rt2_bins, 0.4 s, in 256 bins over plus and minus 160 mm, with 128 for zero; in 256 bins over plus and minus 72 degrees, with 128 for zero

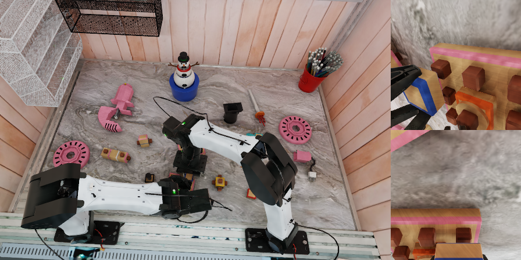R 188 -12 53, -26 4 -97, -16 -99 0, 30. L 154 19 57, 58 -1 -81, -78 27 -56, 6. Camera -91 -30 853, 50 1 -86, 4 -100 2

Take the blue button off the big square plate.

0 127 128 128 128 128 128 204 130 126 130 127 126 128 236
